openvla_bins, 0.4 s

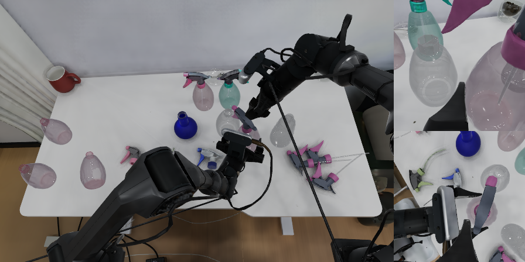R 155 -65 666, -31 39 86, 55 -67 50, 61. L 160 24 807, 45 -54 72, 89 27 -35, 75. Camera 850, -10 -46 -88

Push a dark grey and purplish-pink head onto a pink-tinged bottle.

135 137 139 118 175 122 158 140 135 156 131 111 117 91
